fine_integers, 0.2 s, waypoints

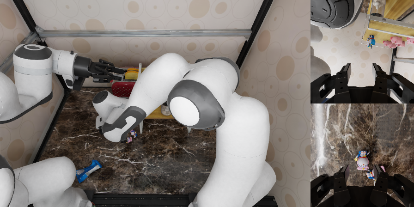R 321 100 71, 3 -17 -99, 98 18 0, 48. L 370 79 459, 4 -96 -28, 98 10 -17, 41. Camera -137 -69 892, 64 1 -77, 2 -100 0
32063,9971,7081,19243,23096,-1675,4772,36996,7851,45929,12634,15888,-11446,4096

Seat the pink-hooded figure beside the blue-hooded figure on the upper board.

32230,9756,4529,19052,23126,-1764,4821,36989,7866,45914,12644,15893,-11449,4096
